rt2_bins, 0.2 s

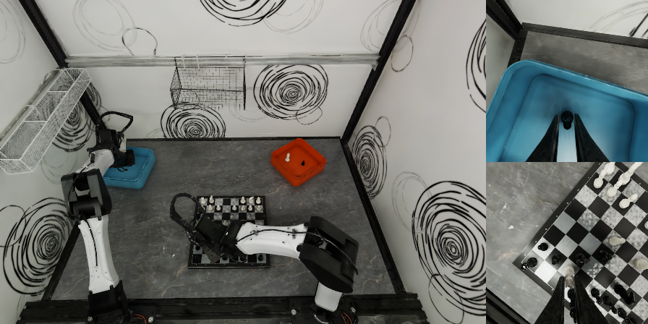R 193 28 66, 33 27 -90, 63 -78 -1, 13. L 605 441 32, 57 9 -82, 15 -99 0, 22. Camera -135 -55 896, 64 -2 -77, -2 -100 0

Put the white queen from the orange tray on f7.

0 128 128 128 128 128 128 230 128 128 128 128 128 128 197
